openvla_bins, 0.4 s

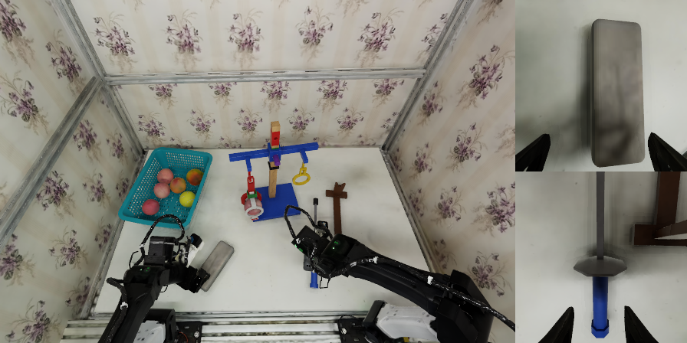R 190 289 845, 5 35 94, 99 9 -9, 45. L -200 319 854, 38 26 89, 85 29 -45, 92. Camera 923, -1 -63 -78

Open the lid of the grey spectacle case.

128 128 128 128 128 128 125 127 129 133 130 130 129 249
